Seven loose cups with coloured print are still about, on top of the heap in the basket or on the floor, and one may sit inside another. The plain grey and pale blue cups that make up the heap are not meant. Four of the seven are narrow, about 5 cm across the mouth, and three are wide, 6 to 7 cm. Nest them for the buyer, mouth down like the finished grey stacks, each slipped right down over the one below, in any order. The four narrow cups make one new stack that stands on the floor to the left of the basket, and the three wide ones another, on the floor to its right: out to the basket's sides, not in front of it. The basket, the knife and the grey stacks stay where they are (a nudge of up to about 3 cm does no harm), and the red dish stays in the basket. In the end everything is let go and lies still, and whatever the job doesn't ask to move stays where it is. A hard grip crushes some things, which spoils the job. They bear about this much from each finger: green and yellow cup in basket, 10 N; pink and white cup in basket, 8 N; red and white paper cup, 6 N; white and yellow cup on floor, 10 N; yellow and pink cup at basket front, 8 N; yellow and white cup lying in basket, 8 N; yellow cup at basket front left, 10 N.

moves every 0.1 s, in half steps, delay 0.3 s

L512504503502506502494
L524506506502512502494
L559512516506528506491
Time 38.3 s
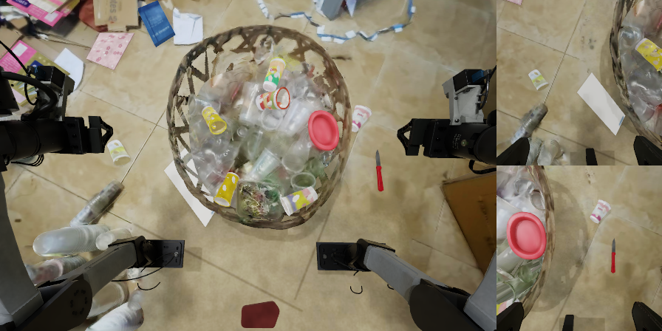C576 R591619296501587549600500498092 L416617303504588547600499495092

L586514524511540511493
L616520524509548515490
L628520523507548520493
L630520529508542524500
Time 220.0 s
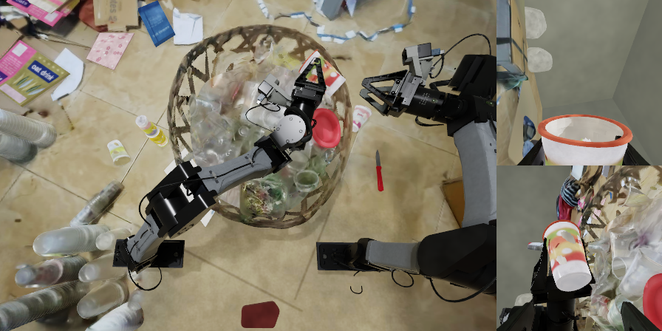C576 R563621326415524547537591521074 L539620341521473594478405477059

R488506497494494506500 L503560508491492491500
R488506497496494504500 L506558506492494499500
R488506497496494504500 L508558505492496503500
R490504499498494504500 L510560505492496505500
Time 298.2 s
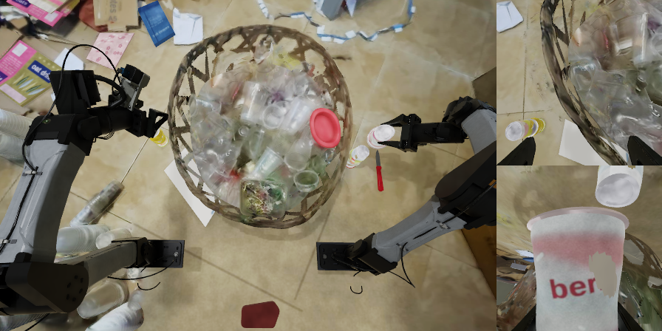C576 R603678320432567529473514405056 L439642327540574554586491449082

R494550494490510525500
R490532497493506517500
R488530497493504515500
R488530495491504515500
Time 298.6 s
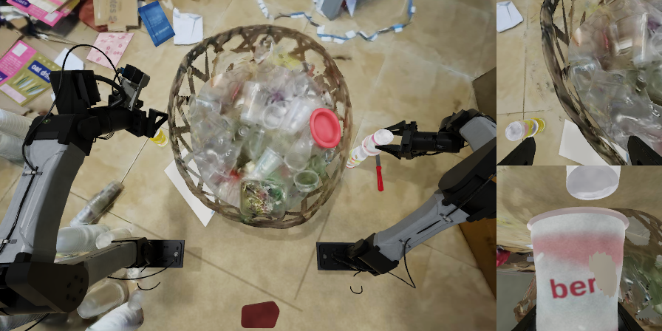C576 R604684319426560531466506406056 L439642327540574554586491449082

R487530493491504515500
R487530493491504515500
R487528493491504515500
R487530493491504515500
R487530493491504515500
R487530493491504515500
R487530493491504515500
R487530493491504515500
R489524493493504513500
R492514495495502508500
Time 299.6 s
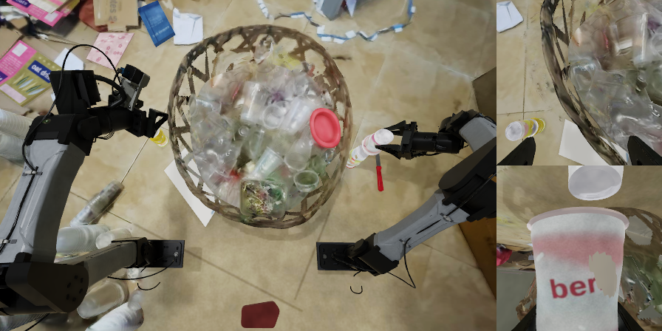C576 R604685319425559531465505406056 L439642327540574554586491449082

R494506496496502504500
R496504496
R496504496
R496504496
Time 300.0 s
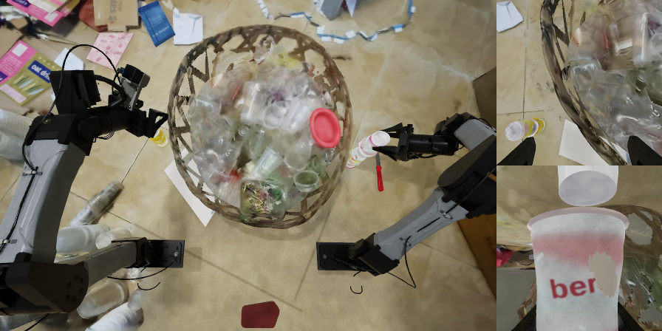C576 R603687319423556531464502407056 L439642327540574554586491449082

R496504496
R496504496
R496504496
R496504496
R496504496
R496504496
R496504496
R498502498
hold
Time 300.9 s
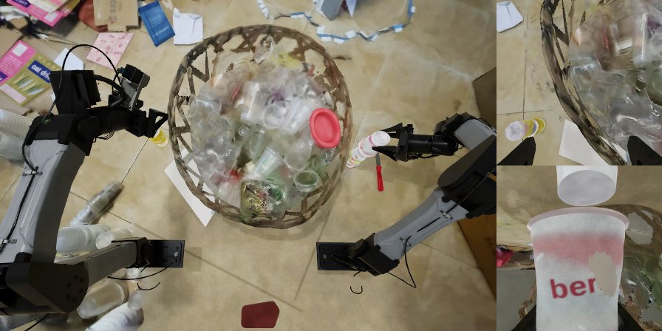C576 R603687318423556531463501407056 L439642327540574554586491449082

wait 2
R502508498502500500500
R504516498
R506518498504500502500
R506520498
R506518498
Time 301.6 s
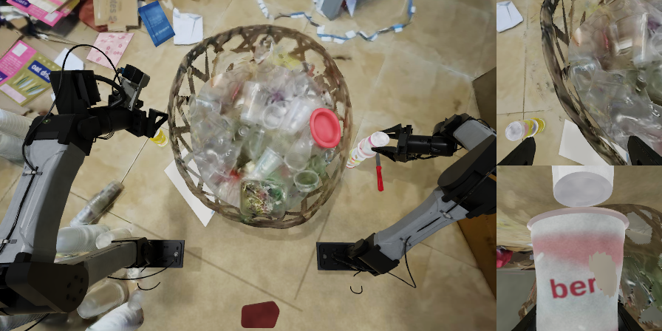C576 R603688318423556531463500407056 L439642327540574554586491449082

R504516498506498498500
R502514498506496498500
R502508498506496498500
R502506500
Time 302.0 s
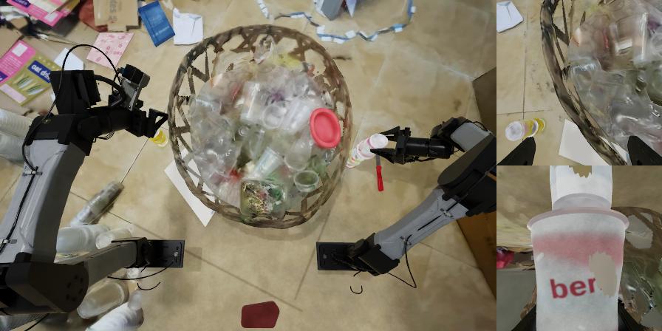C576 R604692318422555531462500407056 L439642327540574554586491449082

hold
hold
hold
R502506498502498500500
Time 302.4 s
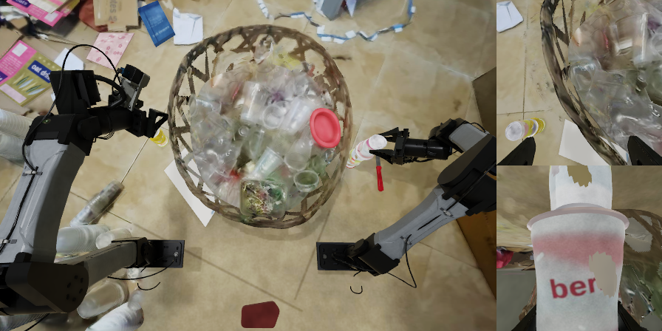C576 R604693318422555531463500407056 L439642327540574554586491449082

R500512496
R500512496498500502500
R498512496
R498514496496500502500
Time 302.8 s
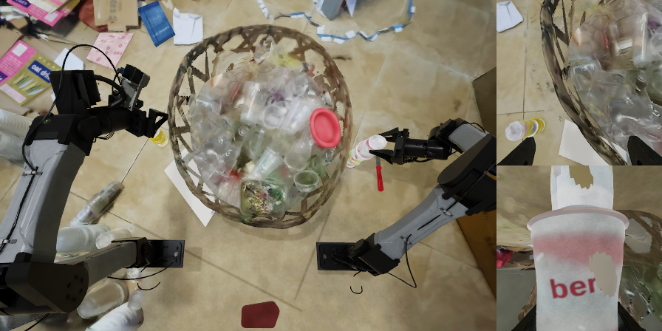C576 R604694317422554531464501407056 L439642327540574554586491449082

R498514494
R496514494496500504500
R496514494
R498512496496500504500
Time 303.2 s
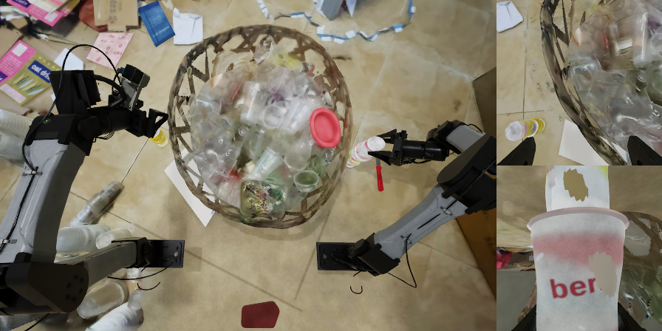C576 R603696317421554530464499407056 L439642327540574554586491449082

R498512496
R498514496496500504500
R498510496
R498510496496500502500
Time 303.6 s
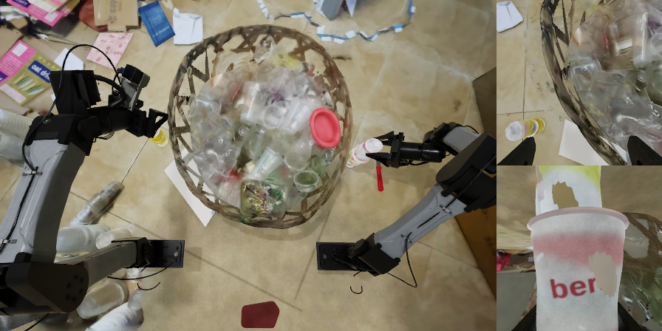C576 R602699316420553529463496407056 L439642327540574554586491449082

R498510498
R500510498496500502500
R500514496
R500516498
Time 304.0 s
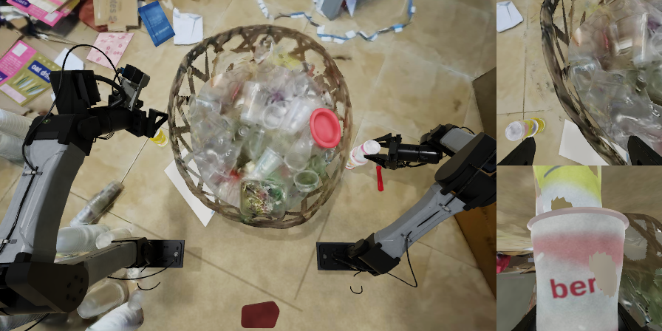C576 R602700315419552528463494407056 L439642327540574554586491449082

R500510500
R502512502
R502514500502500498500
R500512500
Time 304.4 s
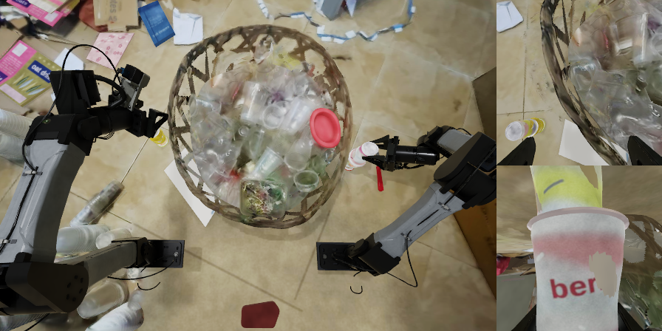C576 R601703315419551527464492407056 L439642327540574554586491449082

R500512498
R500514498502500498500
R500514498
R498514496
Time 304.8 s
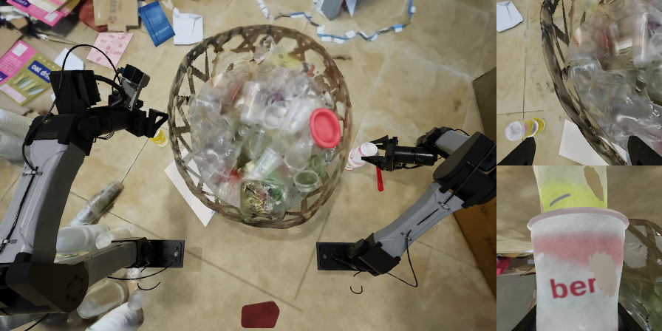C576 R602705315419552528463494407056 L439642327540574554586491449082

R498516498502500498500
R500514498
R498514496
R498514498500500500500
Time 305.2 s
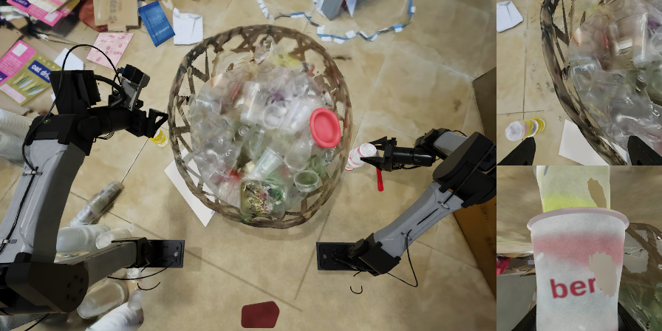C576 R602707315420553529463496407056 L439642327540574554586491449082

R500514498
R500514498500500500500
R500514498502500498500
R500512498
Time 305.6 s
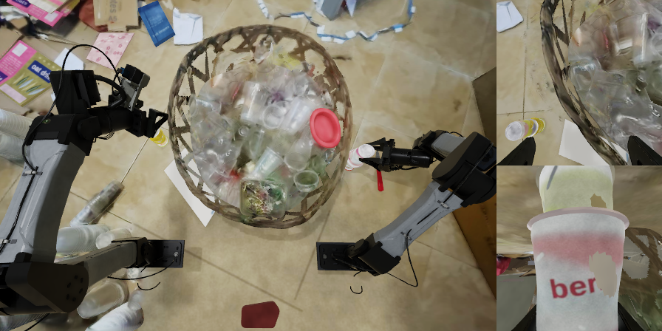C576 R602710315420553529463497407056 L439642327540574554586491449082

R500512498
R500514498
R500514498
R500514500
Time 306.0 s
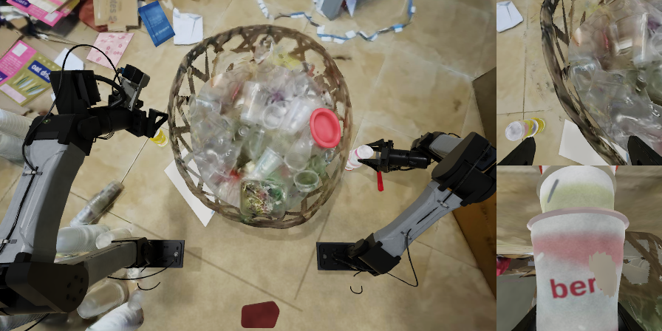C576 R602712315421553530463498407056 L439642327540574554586491449082

R502514500
R502512500
R502514500
R504514502
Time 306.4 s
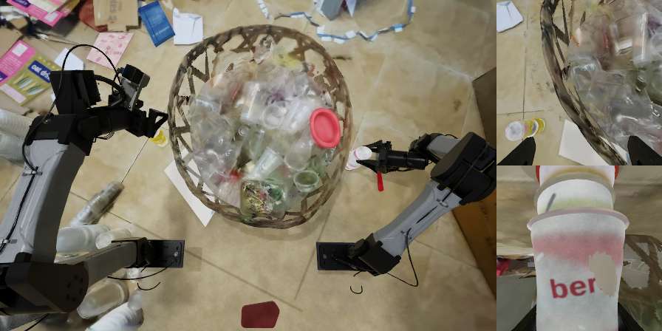C576 R601715315421553530463497407056 L439642327540574554586491449082

R504512504
R504512504
R504512506
R506512506
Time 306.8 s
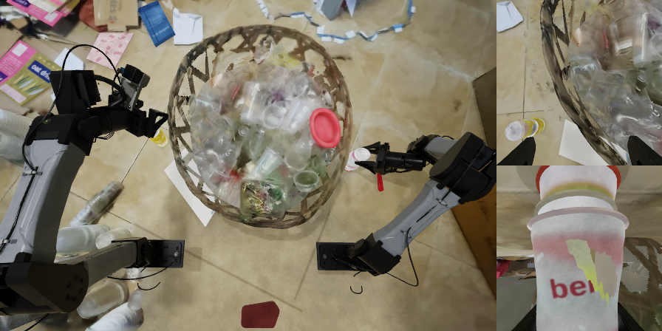C576 R601717314420553529463497407056 L439642327540574554586491449082

R506516504
R506522504
R500500500500500500500
R500500500500500500500
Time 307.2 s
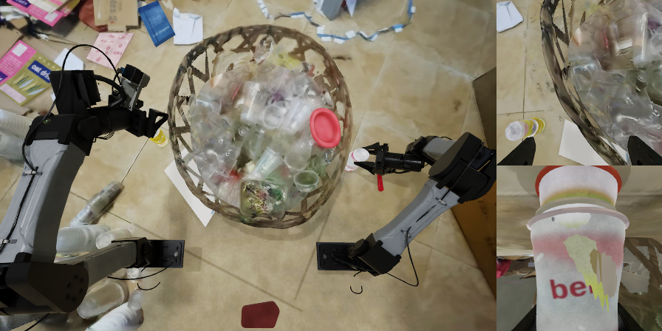C576 R601717314420551531462496407056 L439642327540574554586491449082

hold
hold
hold
hold
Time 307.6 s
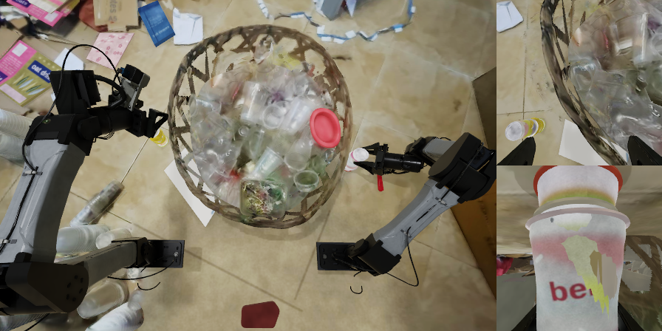C576 R600717315419550532462497408056 L439642327540574554586491449082

R502502500500498498537
R502502500500498498537
R500502500500498498517
hold
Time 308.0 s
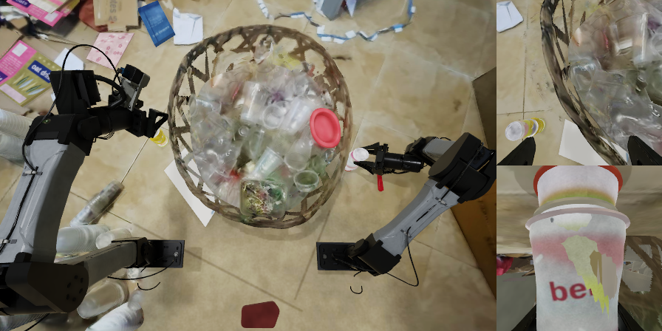C576 R601717315420550532462497408075 L439642327540574554586491449082

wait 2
R506496498
R512492495
R531474488
R551458484
R579440482506500494500
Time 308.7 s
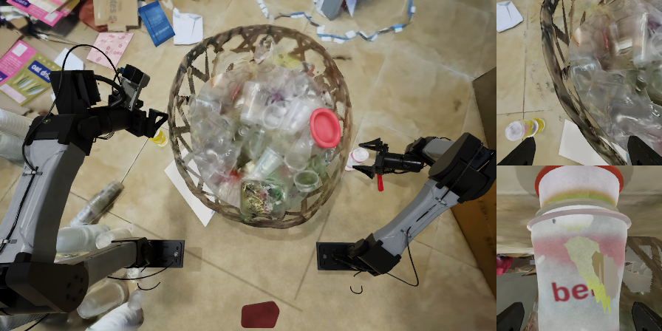C576 R600717314419550531462496408092 L439642327540574554586491449082

R591428480507498491500
R579438484511496487500
R562454492513494485500
R536468498509494487500
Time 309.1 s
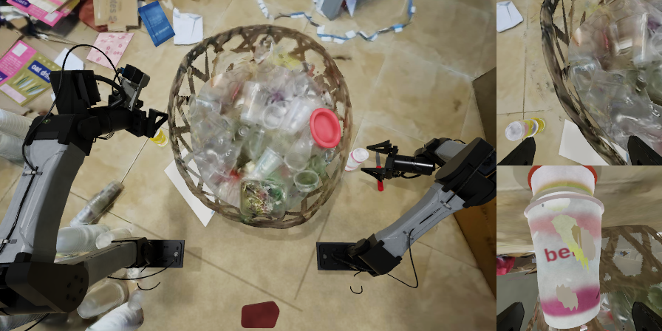C576 R609709309417547531460490409092 L439642327540574554586491449082

R522476504507494489500
R515480507505496492500
R513480507505496492500
R511482507504496494500
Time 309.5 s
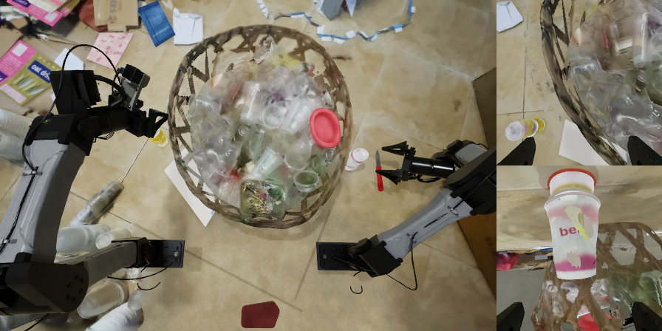C576 R616706307419549532460494408092 L439642327540574554586491449082

R511482507504498494500
R511482507504498494500
R511482507504498494500
R511482507504498494500
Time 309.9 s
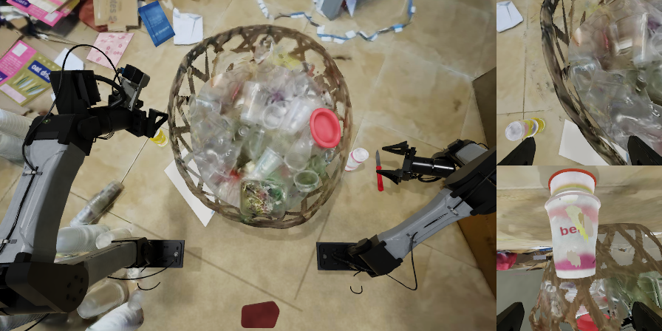C576 R616705307419549532461495408092 L439642327540574554586491449082

R511482507504498494500
R511482507504498494500
R511482507504498494500
R509484507504498494500
R508486505504498496500
R506486504
R506488506
R504490504
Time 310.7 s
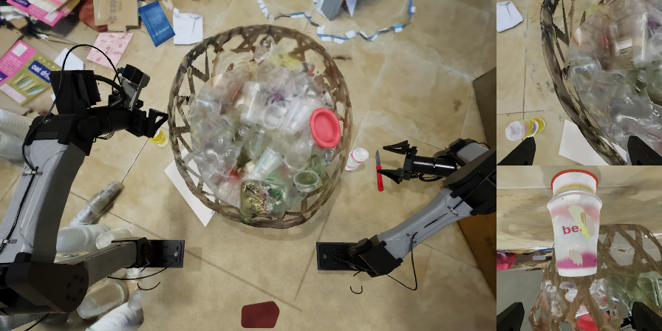C576 R616705308419549531461495408092 L439642327540574554586491449082

R504490504
R504490504
R504490504
R504490504
R504490504
R504490504
R504490504
R504492502
R502494502
hold
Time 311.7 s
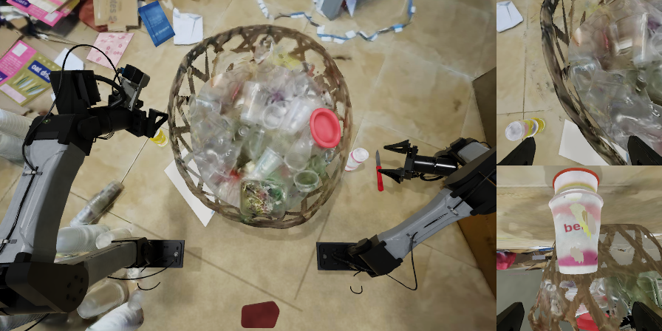C576 R617704308419550531462496408092 L439642327540574554586491449082

hold
hold
hold
hold
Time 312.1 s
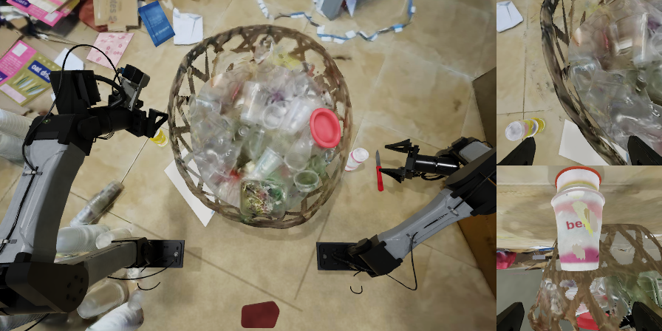C576 R617704308419550532462497408092 L439642327540574554586491449082

hold
hold
hold
hold
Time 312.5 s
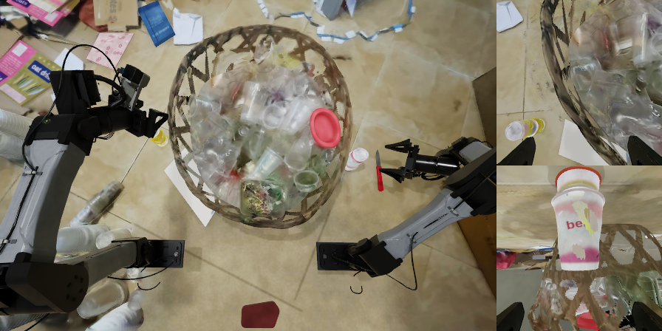C576 R617703308419550532462497408092 L439642327540574554586491449082

hold
hold
hold
hold
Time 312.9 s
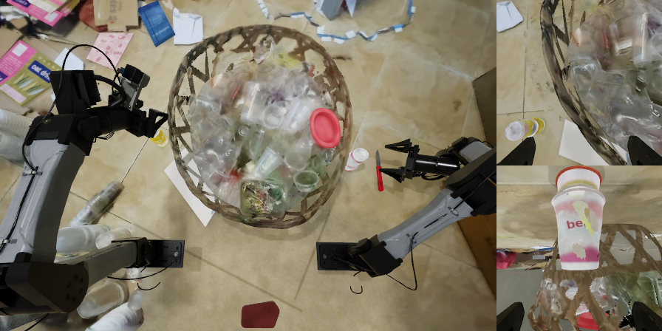C576 R617703308420550532462497408092 L439642327540574554586491449082

done
